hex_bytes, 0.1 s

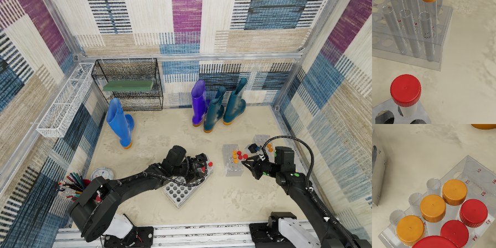R 263 751 380, -58 57 58, 71 0 71, 14. L 67 760 342, 82 53 20, 25 -1 -97, 42. Camera 887, -1 78 63, 100 1 0

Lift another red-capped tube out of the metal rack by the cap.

800800800800800800E358078047FF8008008008AE
